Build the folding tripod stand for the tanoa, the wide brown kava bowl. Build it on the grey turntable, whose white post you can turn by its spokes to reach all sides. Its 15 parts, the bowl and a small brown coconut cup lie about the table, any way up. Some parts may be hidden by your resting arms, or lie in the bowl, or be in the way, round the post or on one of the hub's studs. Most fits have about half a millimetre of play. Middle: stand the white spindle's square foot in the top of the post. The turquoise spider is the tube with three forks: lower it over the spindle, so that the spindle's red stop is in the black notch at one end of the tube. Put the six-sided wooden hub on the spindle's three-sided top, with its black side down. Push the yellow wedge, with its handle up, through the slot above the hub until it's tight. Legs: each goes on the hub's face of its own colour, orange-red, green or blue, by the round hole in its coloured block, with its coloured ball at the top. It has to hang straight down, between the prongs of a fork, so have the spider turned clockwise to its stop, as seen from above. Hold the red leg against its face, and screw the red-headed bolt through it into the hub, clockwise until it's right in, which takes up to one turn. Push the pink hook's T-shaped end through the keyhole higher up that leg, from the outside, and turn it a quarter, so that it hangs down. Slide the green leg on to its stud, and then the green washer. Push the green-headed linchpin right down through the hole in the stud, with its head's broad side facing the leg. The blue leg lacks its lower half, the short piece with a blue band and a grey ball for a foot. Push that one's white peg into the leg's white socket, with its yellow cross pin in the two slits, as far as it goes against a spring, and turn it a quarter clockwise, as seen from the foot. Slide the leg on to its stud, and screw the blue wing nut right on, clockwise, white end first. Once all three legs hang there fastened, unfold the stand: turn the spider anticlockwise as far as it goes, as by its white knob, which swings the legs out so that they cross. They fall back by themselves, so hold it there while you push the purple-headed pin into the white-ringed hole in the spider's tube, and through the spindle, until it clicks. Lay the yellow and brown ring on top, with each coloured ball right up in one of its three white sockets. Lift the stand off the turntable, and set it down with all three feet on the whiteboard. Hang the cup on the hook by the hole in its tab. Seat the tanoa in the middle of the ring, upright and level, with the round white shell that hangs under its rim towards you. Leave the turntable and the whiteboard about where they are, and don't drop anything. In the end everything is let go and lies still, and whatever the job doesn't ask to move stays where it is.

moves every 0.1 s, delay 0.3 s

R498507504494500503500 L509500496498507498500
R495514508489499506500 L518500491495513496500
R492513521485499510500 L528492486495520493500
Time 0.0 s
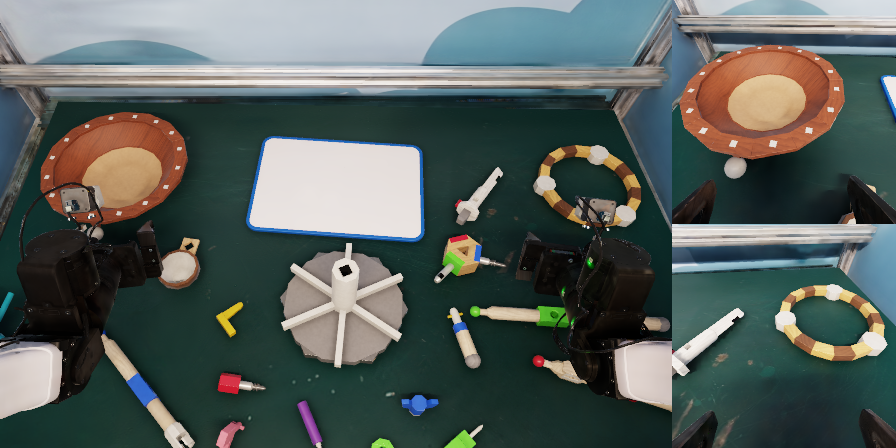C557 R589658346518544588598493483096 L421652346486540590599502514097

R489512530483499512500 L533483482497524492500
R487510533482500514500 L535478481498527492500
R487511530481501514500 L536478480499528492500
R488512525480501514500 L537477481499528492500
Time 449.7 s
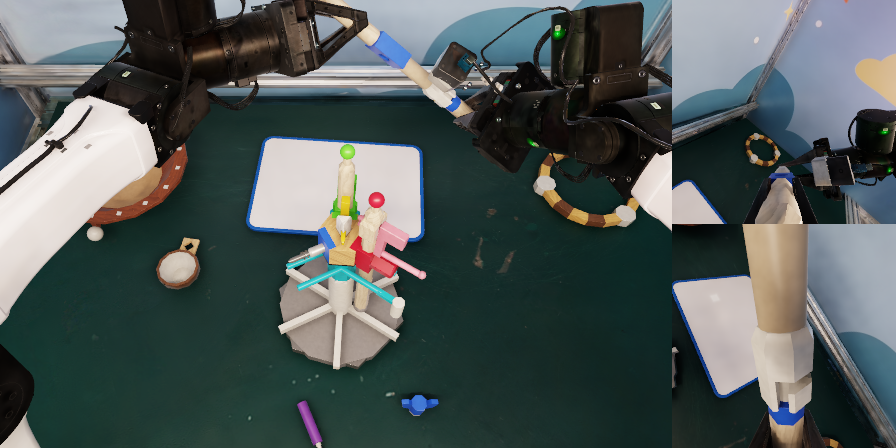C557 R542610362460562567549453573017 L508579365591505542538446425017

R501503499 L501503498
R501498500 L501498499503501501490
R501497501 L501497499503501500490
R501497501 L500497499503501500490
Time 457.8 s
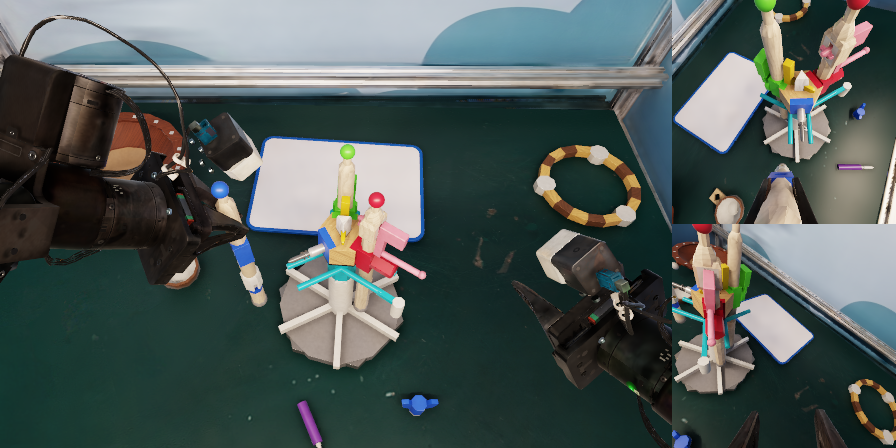C557 R551608306458540581575465556036 L477607317563569535545505411017

L510519500493499502490
L508519501493499502490
L508520502492499502490
L510520503492499502490
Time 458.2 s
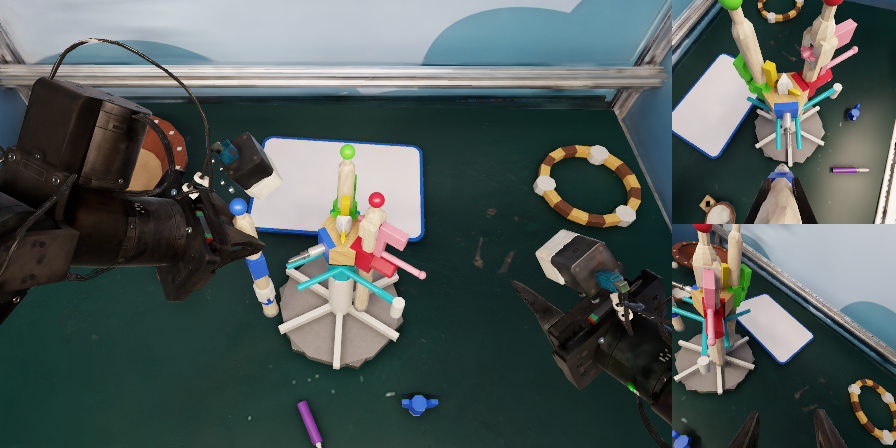C557 R551608306458540581575464556036 L481608315563569535543506410017

L511519503492499502490
L511517503493499502490
L507515502493499502490
L505513502494499502490
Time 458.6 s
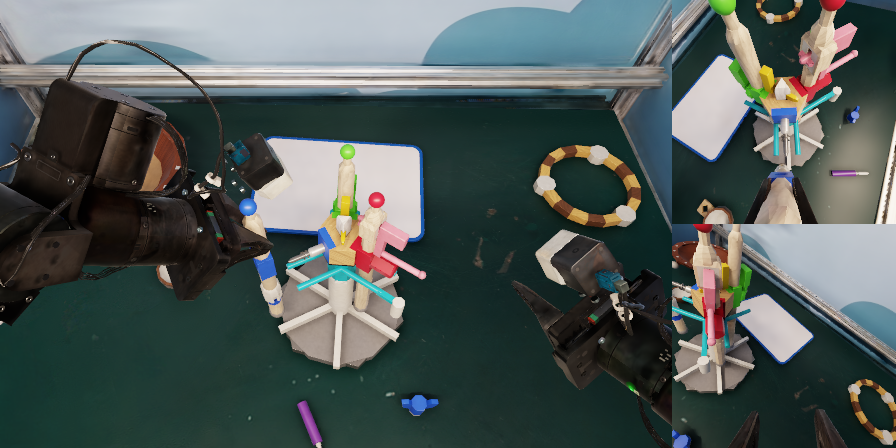C557 R551608306458540581575464556036 L483609316563569534543505410017

L503512502494499502490
L503511501495499501490
L503511501494499501490
L503511500494499501490
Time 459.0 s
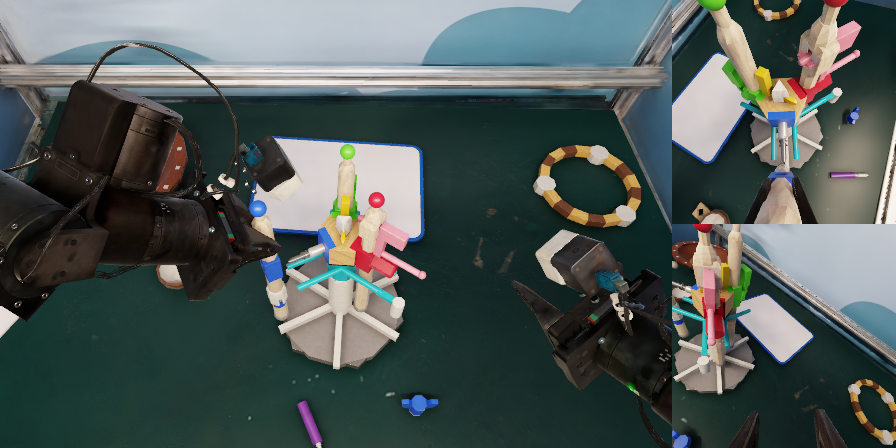C557 R551608306458540581575464556036 L485610316563570533543504410017

L503511500495499501490
L502507499496500501490
L500504498
L499502498
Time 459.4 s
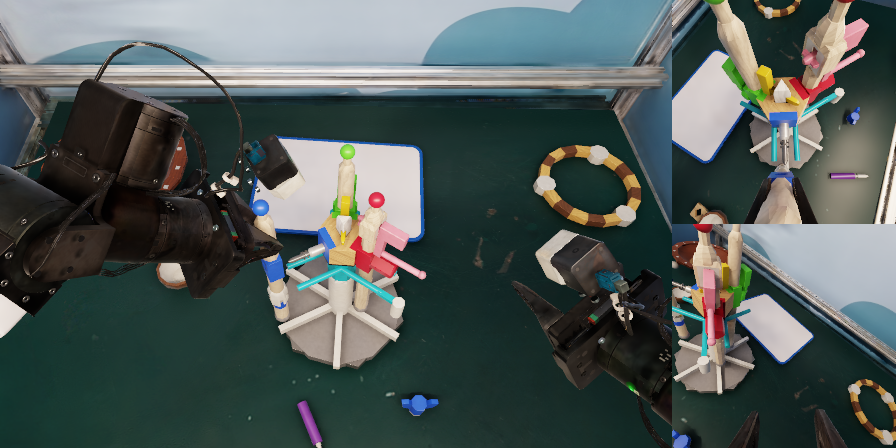C557 R551608306458540581575464556036 L485612317562571532544502410017

L499501498
L499501498
hold
hold
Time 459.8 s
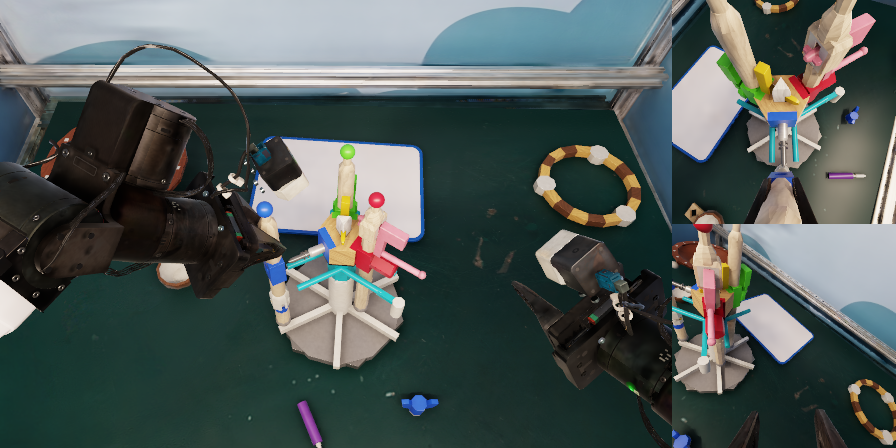C557 R551608306458540581575464556036 L486613317562572531544501410017

hold
hold
hold
L503498500
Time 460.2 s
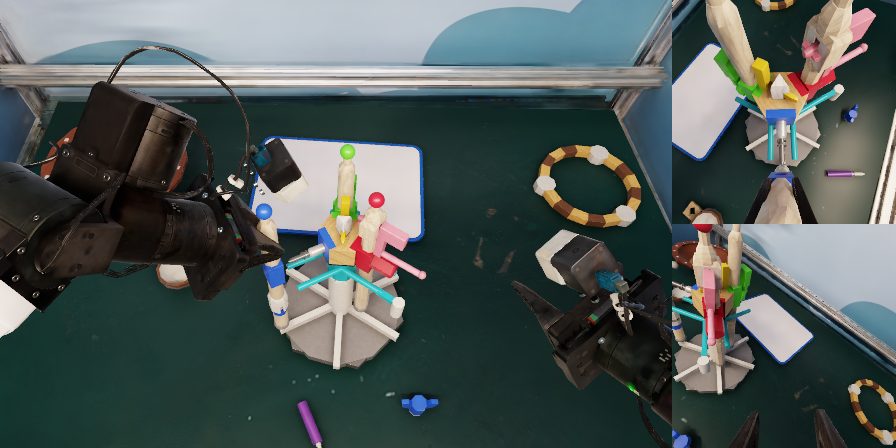C557 R551608306458540581575464556036 L485613316561573530544500410017

L506497501
L506497502
L504499501
hold
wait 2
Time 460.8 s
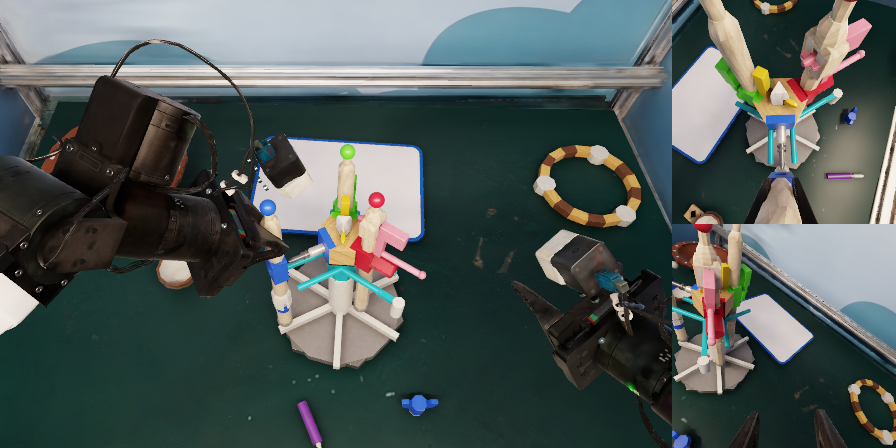C557 R551608306458540581575464556036 L487612317562572530544500410017

L504500501499498500490
L507500503
L506500504
L505501505
L505500506
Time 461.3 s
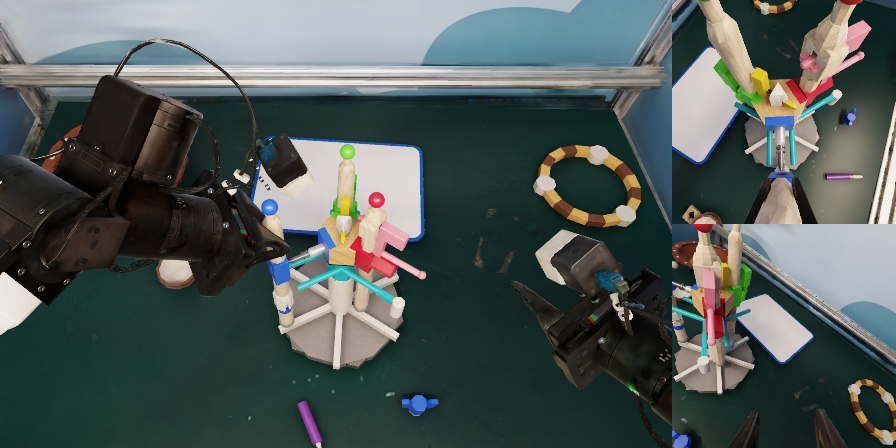C557 R551608306458540581575464556036 L487612317562573530544499410017

L505499506
L507499506
L508499506
L507499506
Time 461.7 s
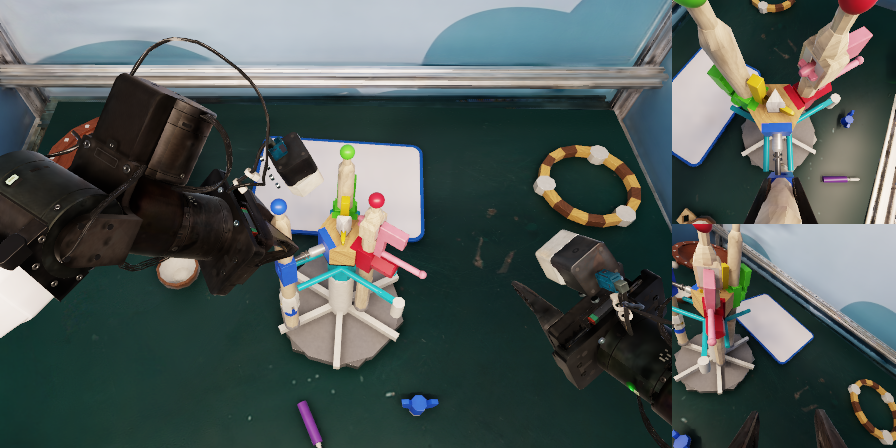C557 R551608306458540581575464556036 L489613317562573529544498410017

L505499506
L503499504
L502499504
L502499504
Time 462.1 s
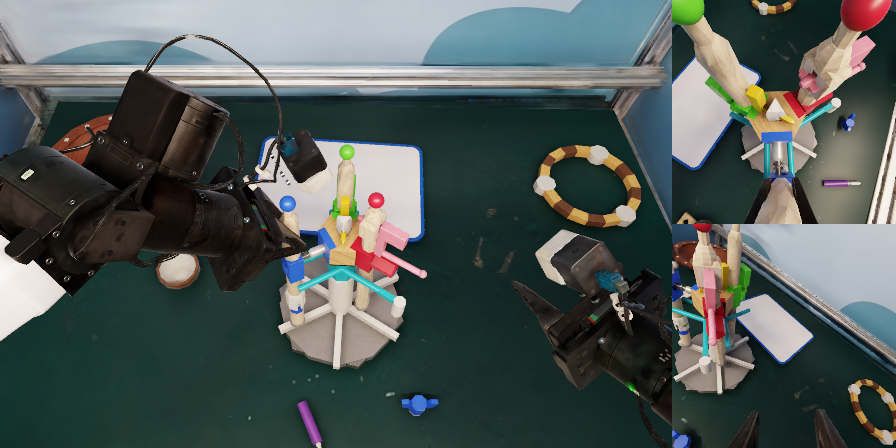C557 R551608306458540581575464556036 L491613318562573529544498410017

L501499503
L501499503
L500499503
L500499502
hold
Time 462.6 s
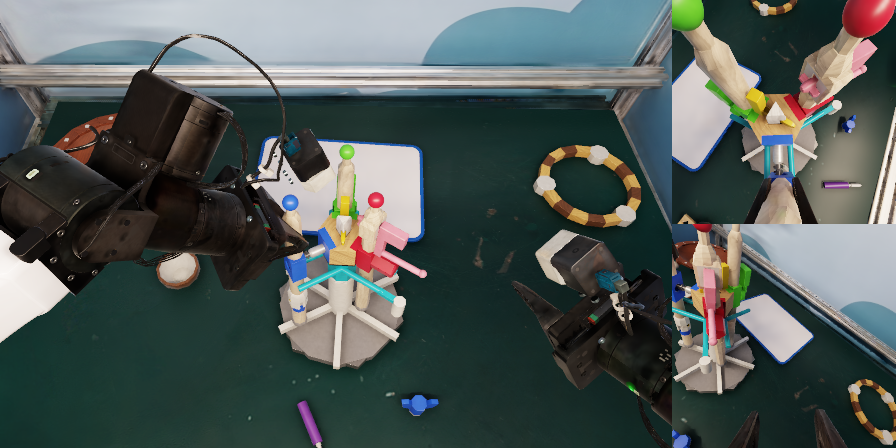C557 R551608306458540581575464556036 L492613318562573529545498411017

hold
hold
hold
hold
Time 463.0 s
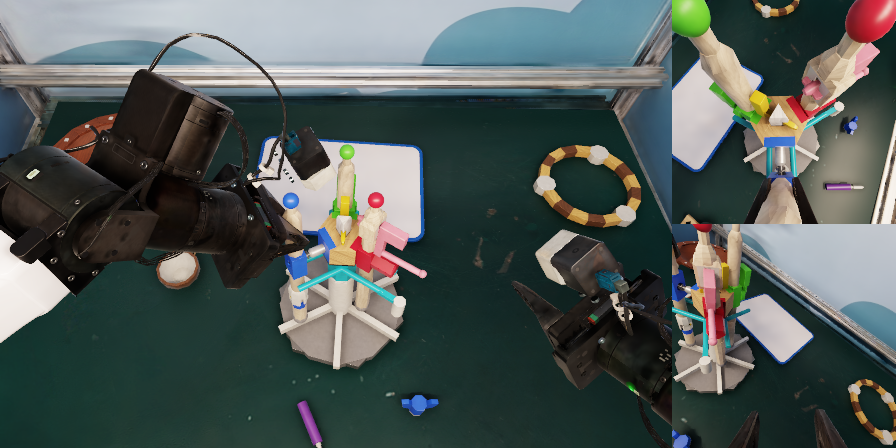C557 R551608306458540581575464556036 L492613319561573530545499411017

L504500502
L508500505
L508500505
L508500505
L507499503
L507499503
L508500504
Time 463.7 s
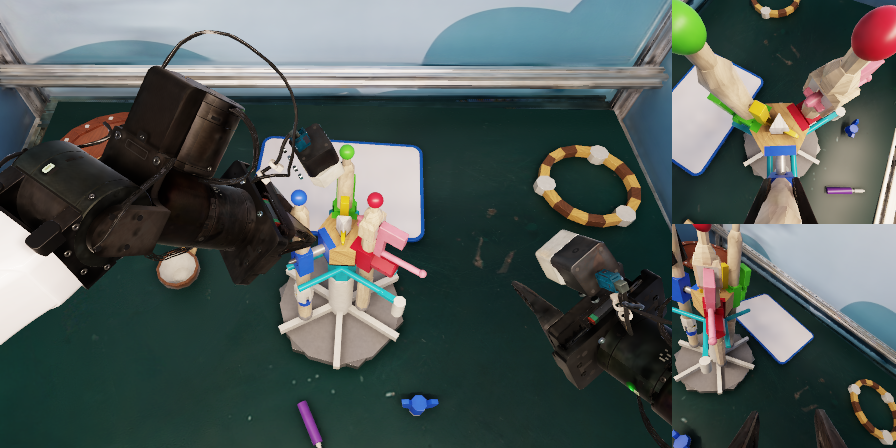C557 R551608306458540581575464556036 L494613320561573530545499411017

L509501505
L509501505
L506500503
L503500502
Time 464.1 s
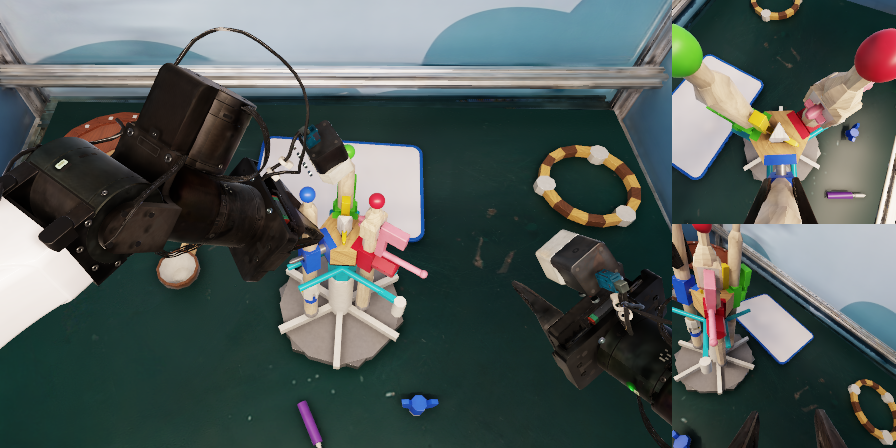C557 R551608306458540581575464556036 L496613321561573531545500411017

hold
hold
hold
hold
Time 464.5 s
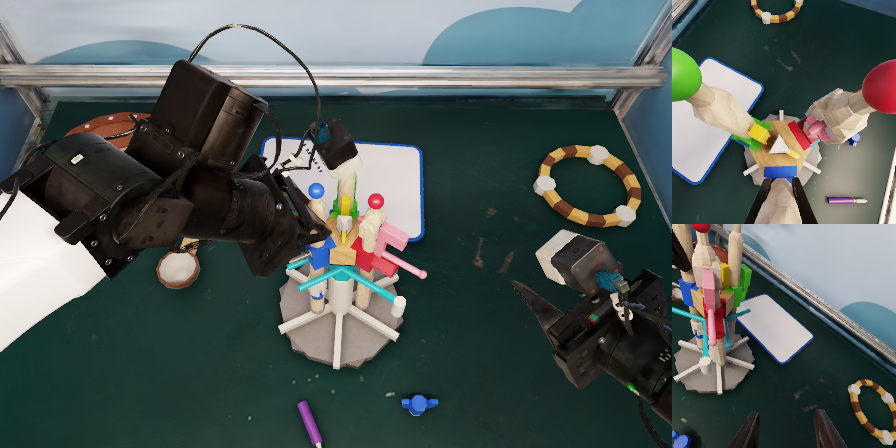C557 R551608306458540581575464556036 L498613322561573531545500411017

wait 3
R491498506496496502500 L499502498499501500514
R483497512492492504500 L499502498499501500513
R478496525487489507500 L495500495498501501511
R476492533486488510500 L491497493
R479489527489489510500 L490497492497501501500
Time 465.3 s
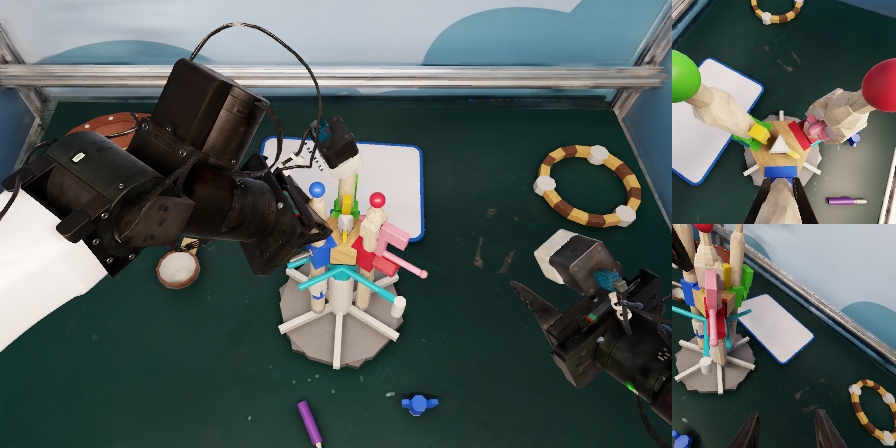C557 R550608307456541580574466558036 L498613322561573531545500411023

R483490526491490511500 L486495489497501501500
R489493529490491511500 L482491487497501502500
R494490531491494511500 L480488487
R497494534491494511500 L479486479498501502500
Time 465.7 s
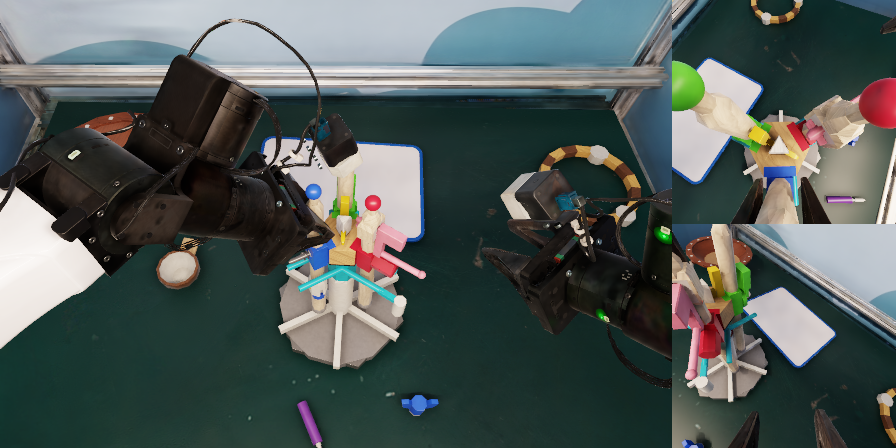C557 R545611318449552568571480568036 L498612322561573530545499411029

R499499533491494512500 L477489470497500503500
R502499531492495511500 L478493468497500504500
R502499527493496510500 L486499461495501507500
R502498522494497509500 L495507455493502511500
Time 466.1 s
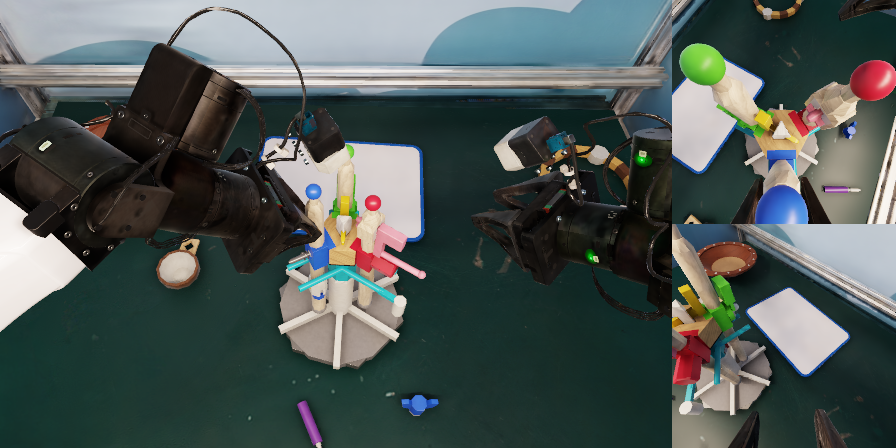C557 R544612329443555561570494571036 L494609320560574530546498411029

R503496517496497508500 L499512455492502512500
R501495510497498506500 L504515460493502514500
R499495504498498504500 L507517465494502514500
R497493500499498504500 L512518468494503515500
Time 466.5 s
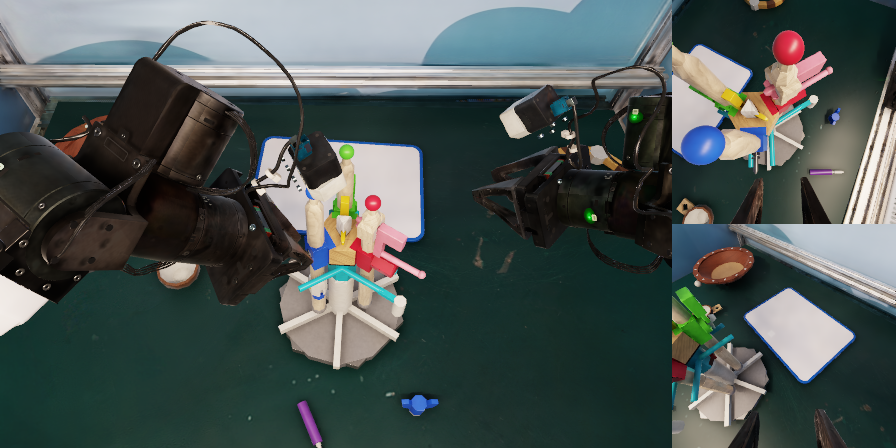C557 R546614339439556556570505572036 L493607309557578526543498410029

R498493500499498503500 L516525473493504516500
R498494500499498503500 L517531477493505517500
R499495501499498503500 L517532478494506517500
R499497500499499502500 L516533479495506517518
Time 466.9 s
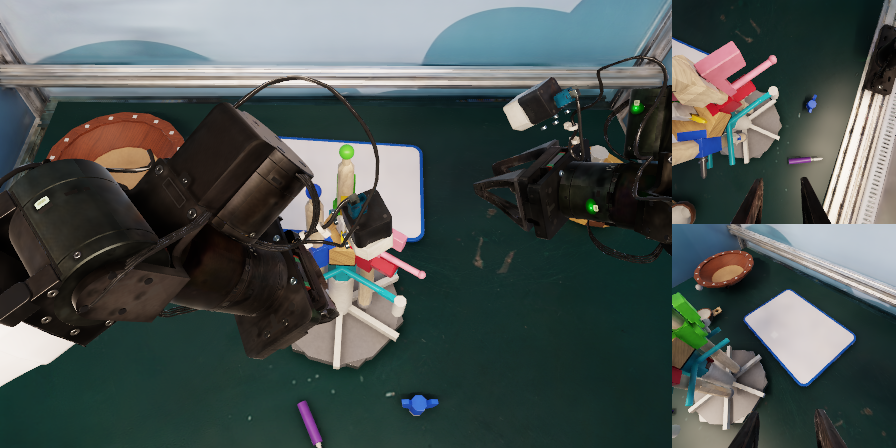C557 R547614341437555555569507572036 L500609297551584518536499407029

L516533482496506517518
R500502498 L516534484497506517509
R500502499 L515537487497507518500
R501502499 L513539489497508518500
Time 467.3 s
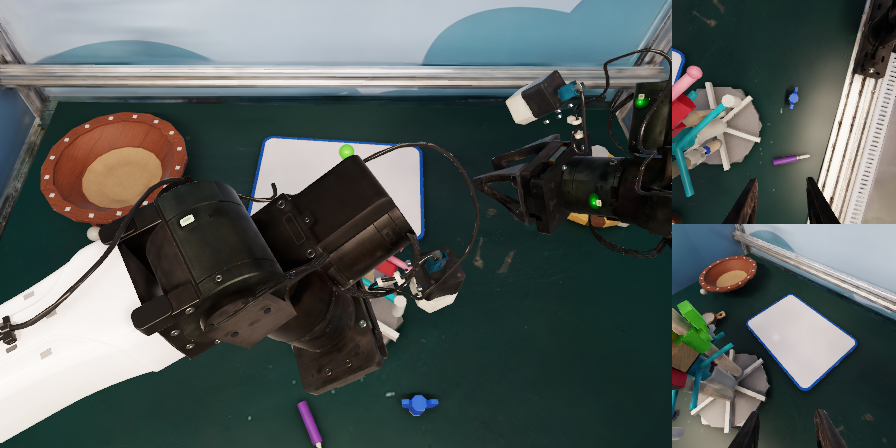C557 R546613341435553555568508573036 L510618290540591509527498404042

L511539491498508518500
L509540494498509517500
L509541496499509517500
L507540498499509516500
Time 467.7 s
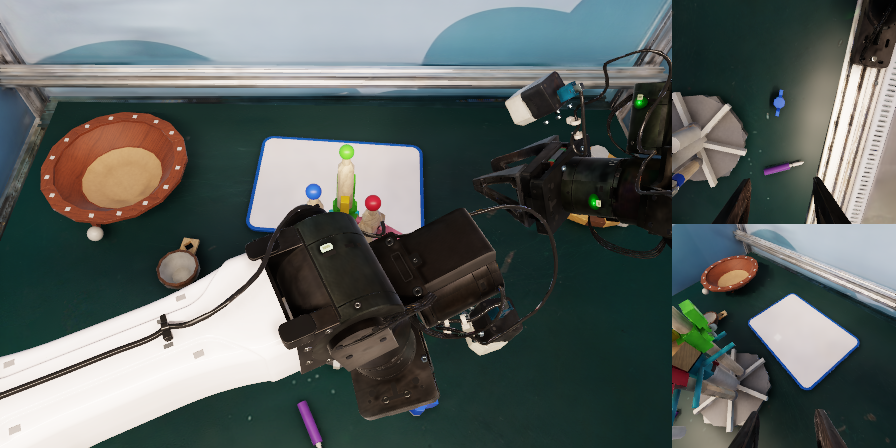C557 R546613341435554554568509573036 L520629286528596504519498402046

L505542501499509516500
L502540502499509515500
L499534503499507513500
L495530503499506512500
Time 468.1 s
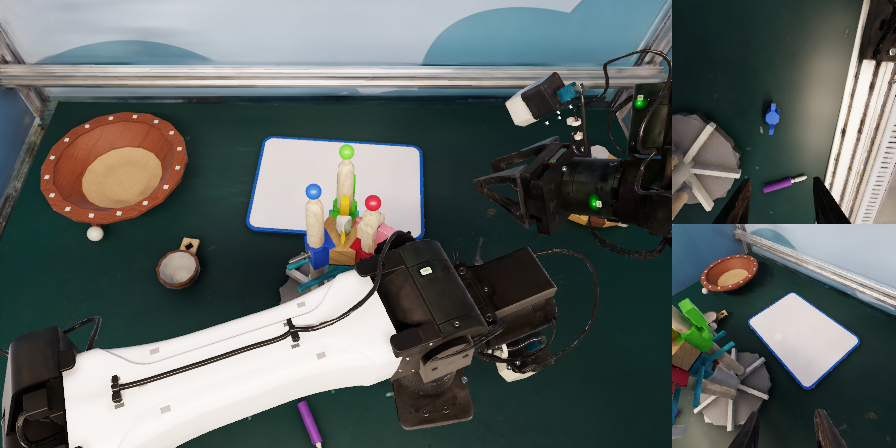C557 R546613341435554554568509573036 L528641286517599501511499401046

L492524503499505510500
L491521503499504509500
L490519503499504509500
L490516503499503508500
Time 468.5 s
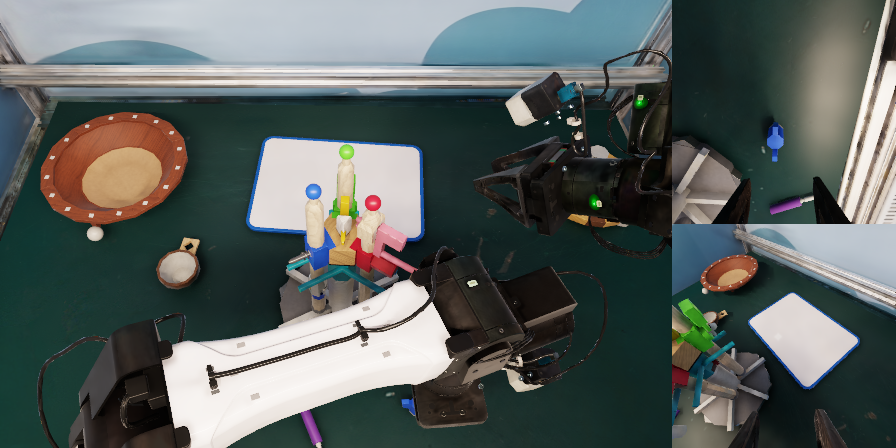C557 R546613341435554554568509573036 L532651287510599500506500400046

L488515503499502508500
L486514502499502507500
L485515502499501507500
L484517502499501507500
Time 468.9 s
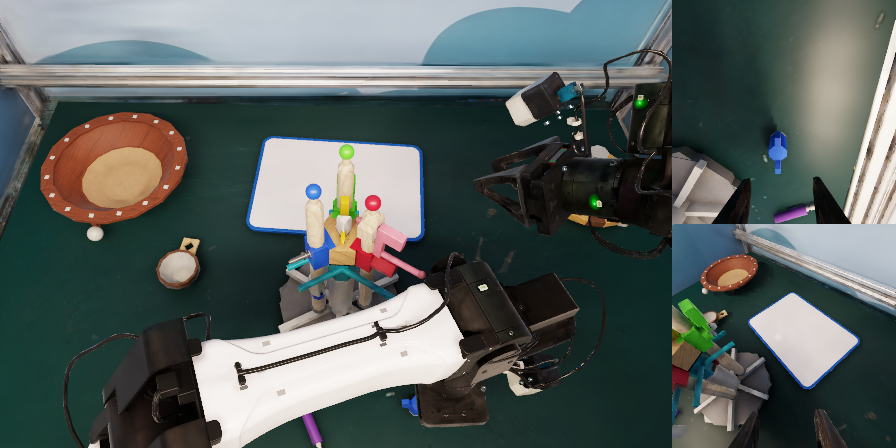C557 R546613341435554554568509573036 L533655288507600500503500400046

L482519501498501508500
L482516500498501509500
L483513500498501508500
L483512500498501508500
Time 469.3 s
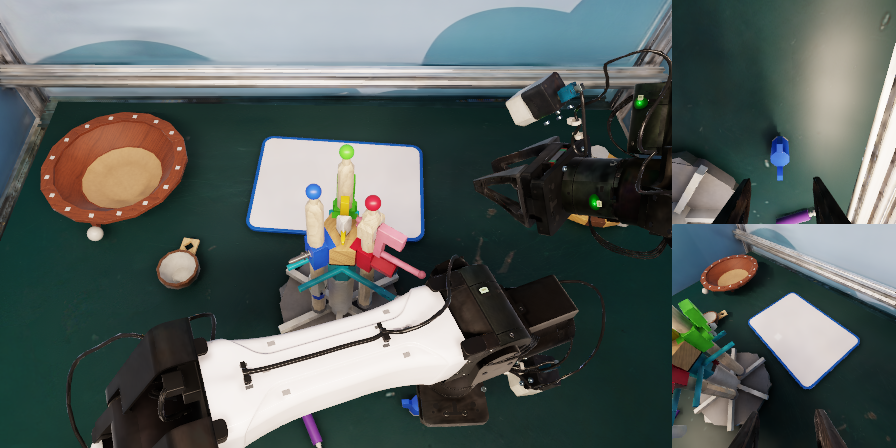C557 R546613341435554554568509573036 L534656288507600501502500400046

L483512500498501508500
L483512500498501508500
L483512500498501508500
L483511500498500508500
L486508499498500507500
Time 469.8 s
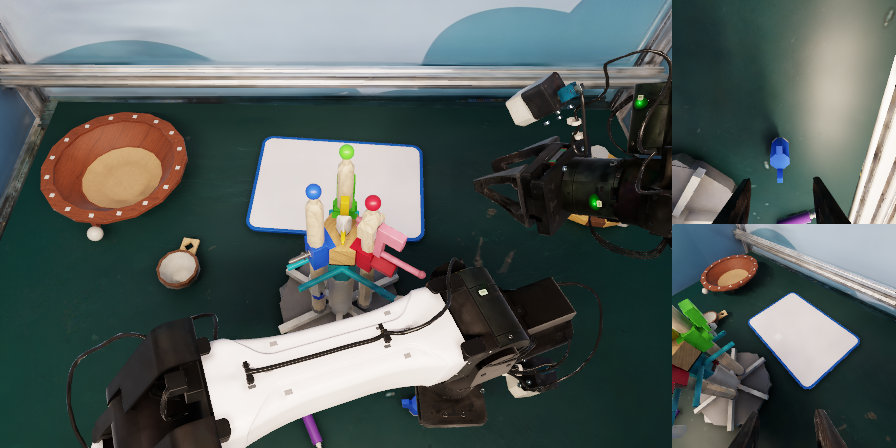C557 R546613341435554554568509573036 L534657289507600501502500400046

L491504499499500504500
L495501498
L498499499
L500497500
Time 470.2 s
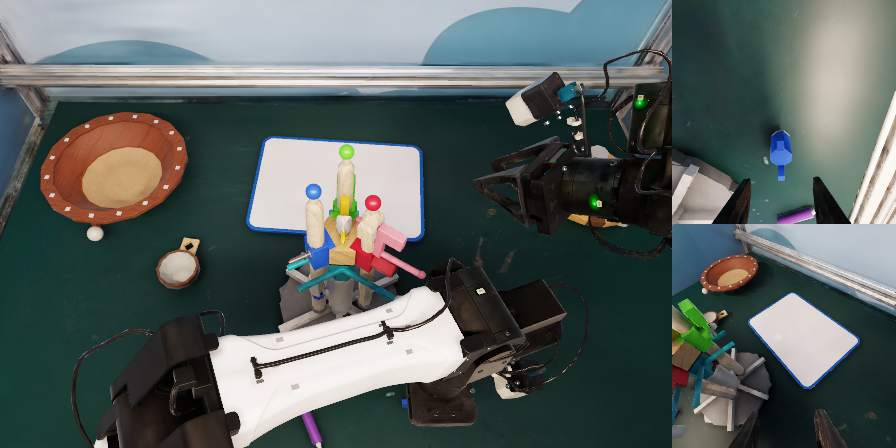C557 R546613341435554554568509573036 L530660289501600499502499400046

L502496500
L502496500
L502496500
L502496500
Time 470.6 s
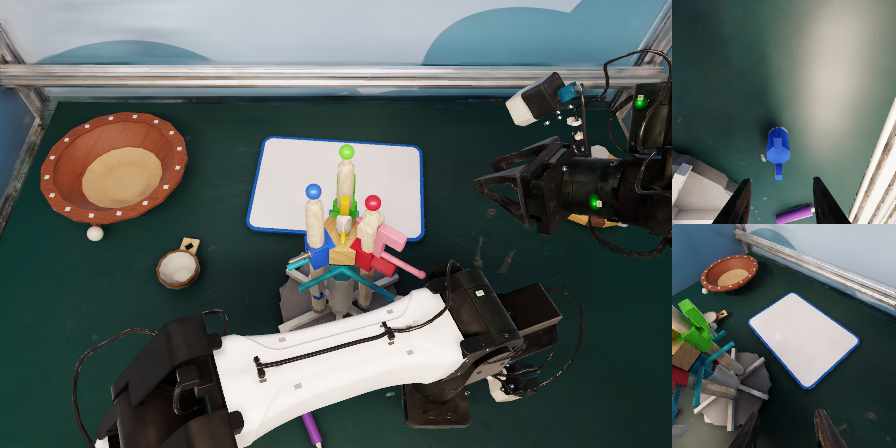C557 R546613341435554554568509573036 L529661288499600498501498400046

L502496500
L502496500
L502496500
L506505501501500497500
L509513502502501496500
L509513502502501497500
L506515502
L505515502
L502518500
L501516500501501500500
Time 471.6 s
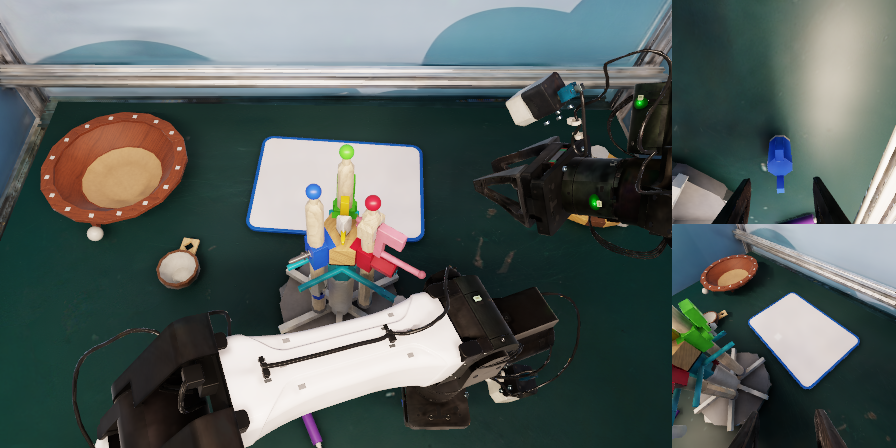C557 R546613341435554554568509573036 L530664289501600499501499400046

L502514500
L502513500500501500500
L501513499
L501513499
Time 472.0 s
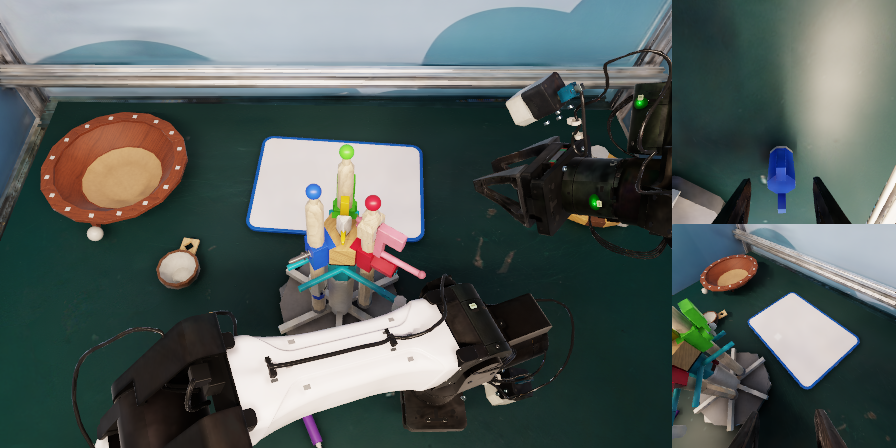C557 R546613341435554554568509573036 L530668289501600500501500400046

L499516498499501502500
L498515498
L499513498
L499513498
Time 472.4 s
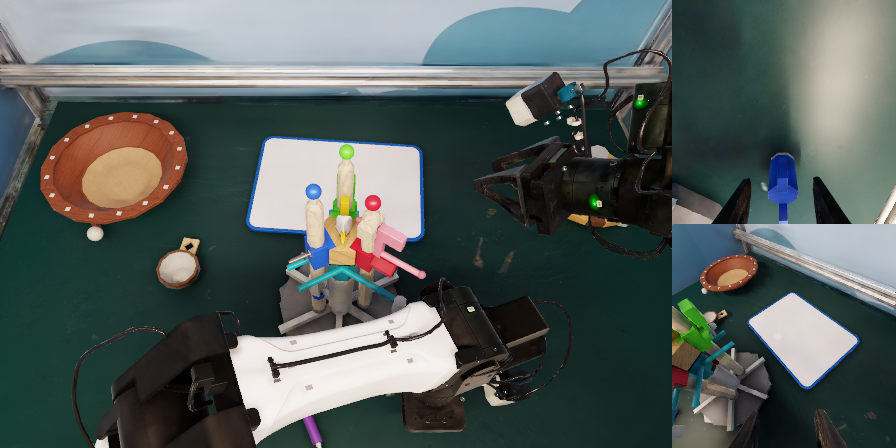C557 R546613341435554554568509573036 L530669289502600500501500400046

L499513498
L499513498
L499513498
L498512498
L498509498
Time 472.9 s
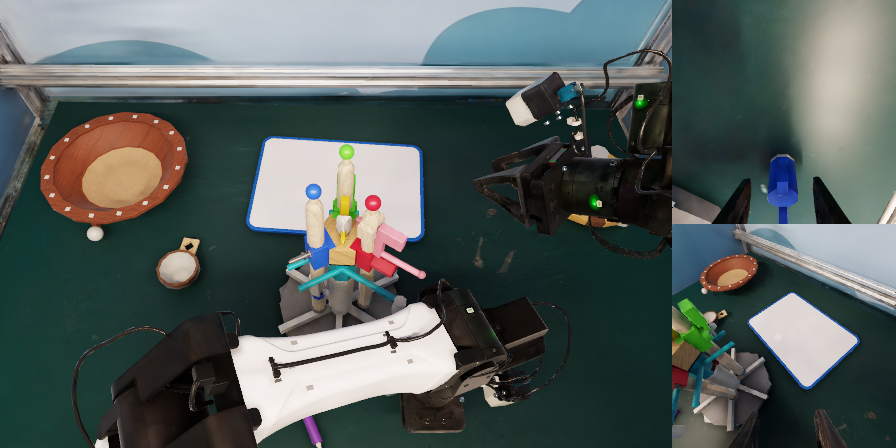C557 R546613341435554554568509573036 L530670289502600500501500400046

L499505498
hold
hold
hold
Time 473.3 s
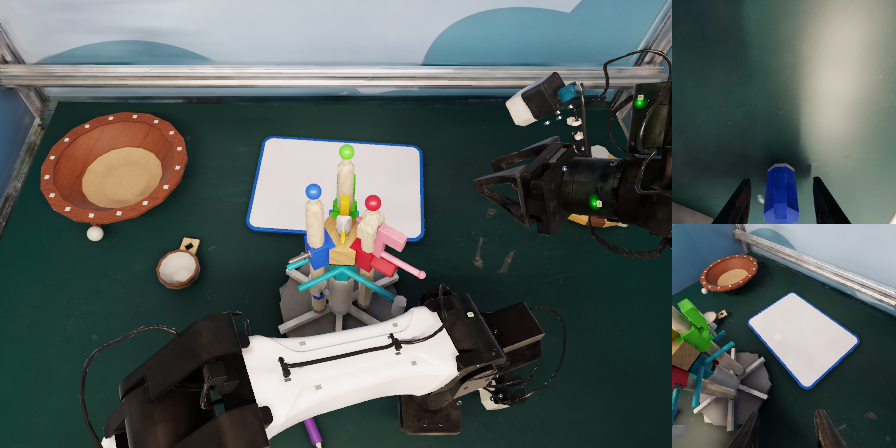C557 R546613341435554554568509573036 L529673289500600499501499400046

hold
hold
L500499500500499500460
L500499500500499500460
L500499500500500500475
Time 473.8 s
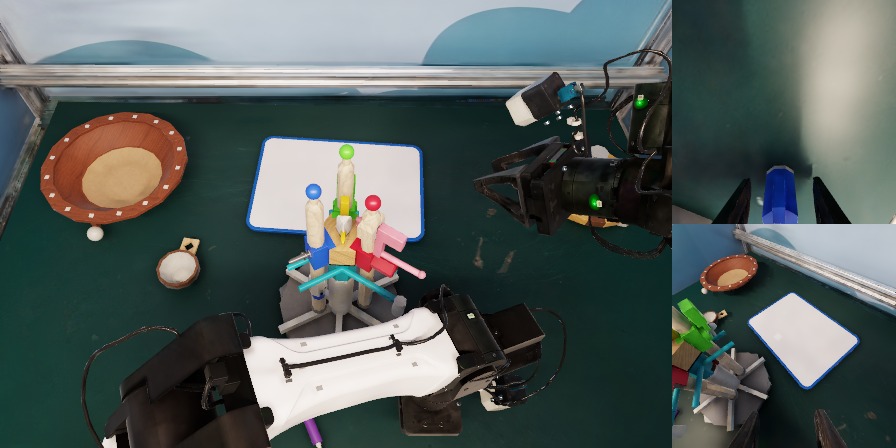C557 R546613341435554554568509573036 L530673289500600500501500400046

L500499500500500500482
L500499500500500500482
L500499500500499500482
hold
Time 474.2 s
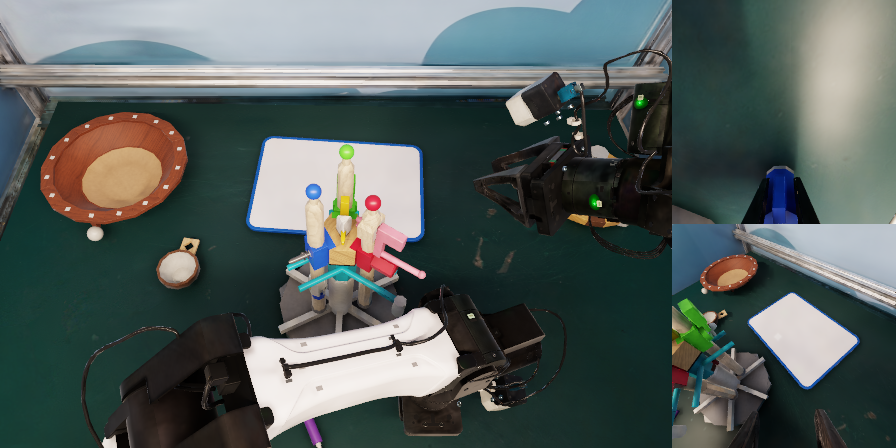C557 R546613341435554554568509573036 L530673289500600500501500400019

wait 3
L496487499500499501490
L493475497499498503490
L495461486499495500490
L499450475499492495490
L494441470498487490490
L490430471498483484490
L484430482497480481490
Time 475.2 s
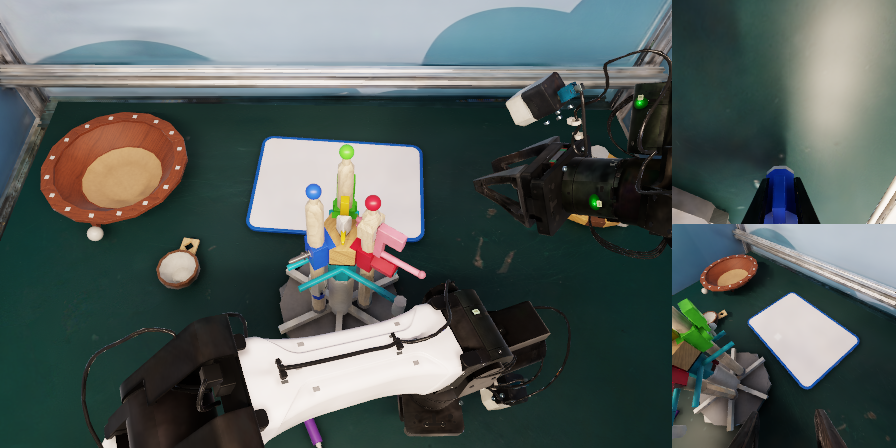C557 R546613341435554554568509573036 L528669287497600499503499400019

L483437491497478480490
L485448499496478479490
L486455504496478479490
L487458508497479478490
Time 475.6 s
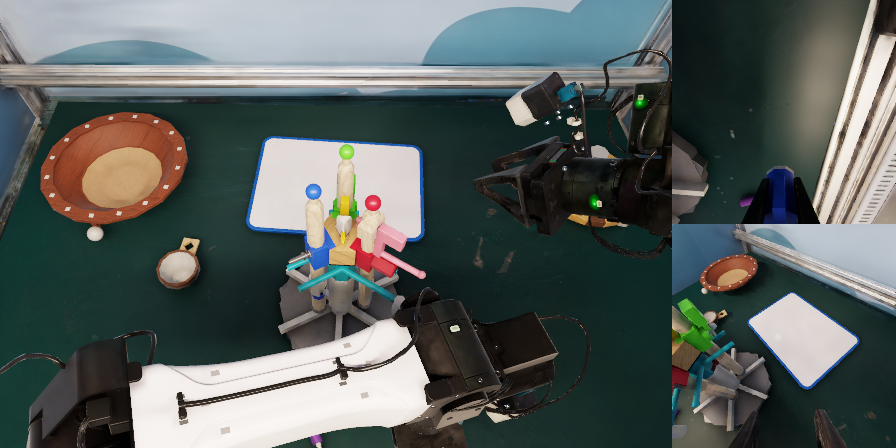C557 R546613341435554554568509573036 L524651278509600498516497401019

L488457510498480477490
L489457512498480476490
L489458513498481475490
L490460515498482474490
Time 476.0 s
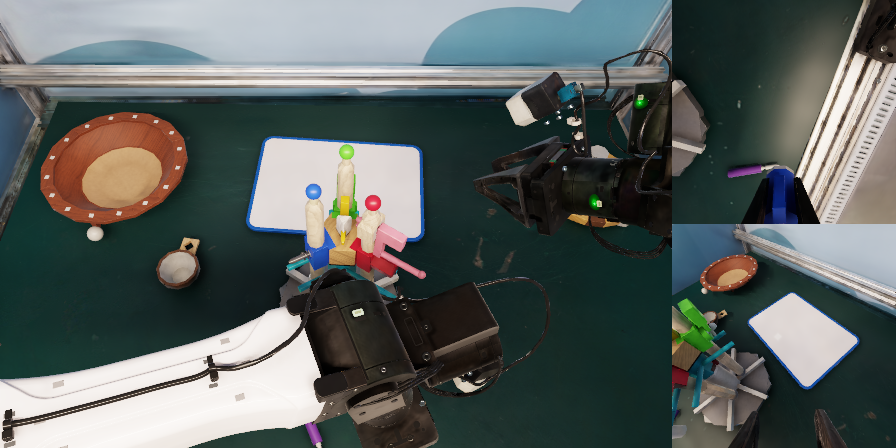C557 R546613341435554554568509573036 L517640278524597499535490407019

L489461516499482474490
L490462517500483473490
L490462518500484473490
L491462520501485472490
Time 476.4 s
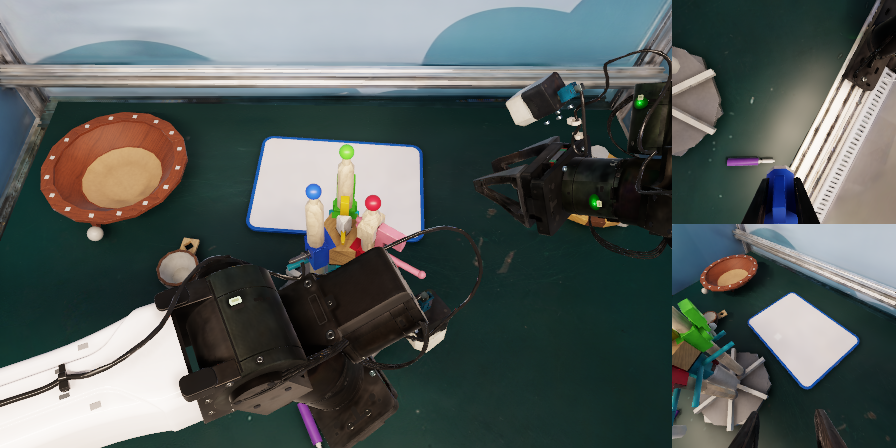C557 R546613341435554554568509573036 L510631281542591504551480416019

L491461522501486471490
L490462522502487470490
L490462523503488470490
L490461523505490469490
